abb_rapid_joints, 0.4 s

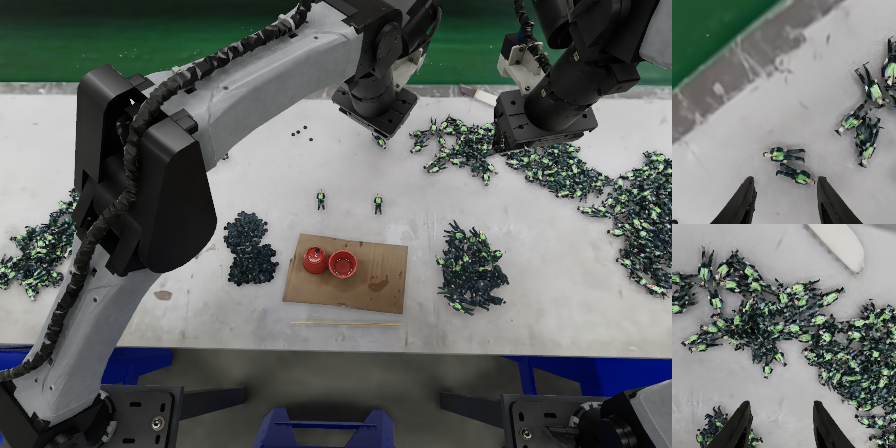R joints 12 106 81 -58 0 0, 361 -234 81, 12 3 -99, 20 -98 0, 45. L joints -41 146 133 -61 -1 -5, 425 -53 36, 22 -16 -96, -59 -81 0, 44. Camera 58 -4 548, 36 3 -93, 2 -100 -2
T_ROB_R: MoveAbsJ [12.0,106.2,80.8,-57.8,-0.1,0.1], vmax, fine, tool0;
T_ROB_R: g_MoveTo 45.3;
T_ROB_L: MoveAbsJ [-41.0,146.4,133.3,-60.9,-1.2,-4.5], vmax, fine, tool0;
T_ROB_L: g_MoveTo 44.5;

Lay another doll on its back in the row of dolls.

T_ROB_R: g_MoveTo 45.4;
T_ROB_L: MoveAbsJ [-40.8,147.2,134.7,-58.1,-0.6,-2.1], vmax, fine, tool0;
T_ROB_L: g_MoveTo 45.4;
